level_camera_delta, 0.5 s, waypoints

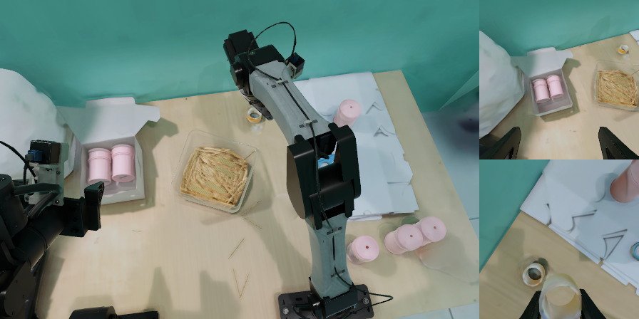R 80 732 464, 31 90 29, 67 1 -74, 37. L -274 553 191, 4 65 76, 99 6 -11, 81. Camera 849, 0 92 40, 100 0 0

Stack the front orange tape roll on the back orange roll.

R452528532502486501495 L500500501500500500501
